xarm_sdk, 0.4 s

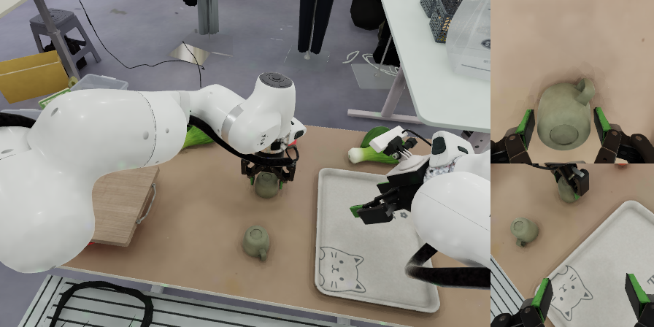R 414 -260 195, 38 44 -82, 75 -66 -1, 81. L 553 -44 25, 0 0 -100, -2 -100 0, 70. Camera -1 -71 744, 65 10 -75, 16 -99 0
right.set_servo_cartesian([413.8, -259.6, 194.6, -179.6, -35.1, 48.6])
right.set_gripper_position(845)
left.set_servo_cartesian([552.5, -43.5, 25.0, -179.9, 0.3, -1.2])
left.set_gripper_position(728)

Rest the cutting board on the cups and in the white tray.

right.set_servo_cartesian([401.9, -204.8, 188.4, -179.7, -31.0, 48.5])
right.set_gripper_position(848)
left.set_servo_cartesian([553.2, -41.6, 83.6, -180.0, 0.2, -1.2])
left.set_gripper_position(846)
